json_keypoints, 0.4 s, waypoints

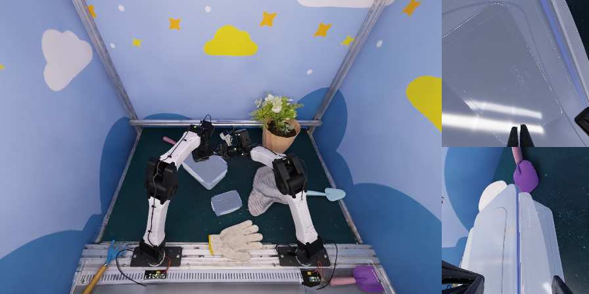R 475 69 92, 12 90 -41, 41 -43 -81, 55. L 423 123 104, 15 -6 -99, 27 -96 10, 0. Camera -124 52 876, 64 -1 -77, 0 -100 1
{"right": {"points": [459.8, -39.3, 141.6, 459.4, 84.9, 122.3, 490.0, 53.0, 61.8]}, "left": {"points": [404.7, 130.7, 222.1, 425.5, 113.8, 104.7, 420.2, 133.0, 102.8]}}

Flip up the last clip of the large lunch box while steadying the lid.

{"right": {"points": [465.2, -45.4, 151.4, 467.5, 76.8, 129.2, 494.4, 50.1, 77.5]}, "left": {"points": [402.5, 133.3, 197.1, 413.2, 120.5, 77.8, 407.8, 139.7, 76.9]}}
